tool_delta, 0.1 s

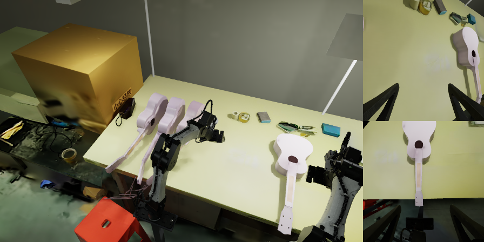R 571 838 487, 14 90 41, 93 2 -37, 94. L 196 982 838, 57 76 32, 80 -41 -44, 93. Camera 1136, 0 71 71, 100 0 0

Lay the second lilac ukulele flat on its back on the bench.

R500500500 L544466435507511519501
